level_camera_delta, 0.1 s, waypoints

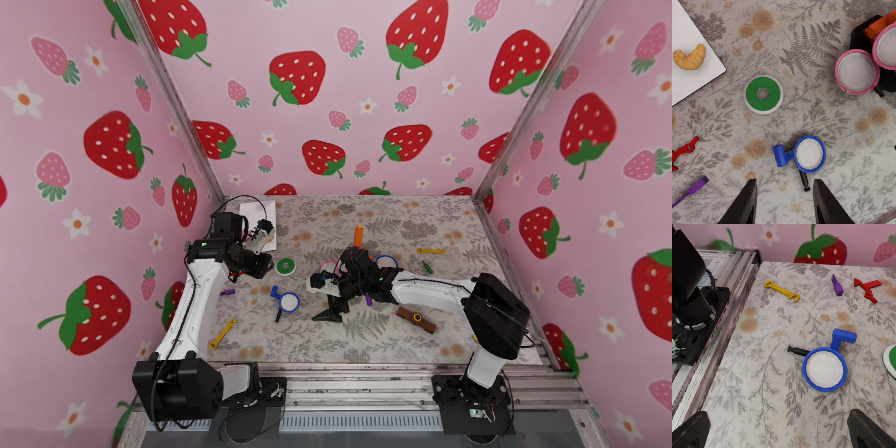R -64 748 318, -85 51 -13, -14 3 99, 92. L -211 682 408, 27 87 42, 89 -6 -45, 39. Camera 886, -1 78 63, 100 1 0

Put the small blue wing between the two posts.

R456551527518487487501 L494500495497499506499
